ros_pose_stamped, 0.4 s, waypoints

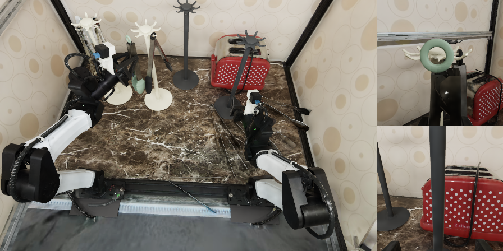R 341 -246 200, 99 16 0, 16 -99 0, 68. L 381 168 346, 78 -60 16, -61 -79 0, 27. Camera -158 -40 862, 48 0 -88, 4 -100 2
right_pose: {position: {x: 0.3408, y: -0.2456, z: 0.2001}, orientation: {x: -0.705, y: -0.057, z: -0.704, w: 0.059}}
right_gripper: {position: 0.0680}
left_pose: {position: {x: 0.3808, y: 0.1677, z: 0.3459}, orientation: {x: 0.612, y: -0.209, z: 0.722, w: 0.246}}
left_gripper: {position: 0.0271}

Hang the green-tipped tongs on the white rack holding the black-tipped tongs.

right_pose: {position: {x: 0.3406, y: -0.2454, z: 0.1996}, orientation: {x: -0.706, y: -0.055, z: -0.704, w: 0.057}}
right_gripper: {position: 0.0682}
left_pose: {position: {x: 0.3960, y: 0.1596, z: 0.3398}, orientation: {x: 0.618, y: -0.209, z: 0.718, w: 0.244}}
left_gripper: {position: 0.0000}
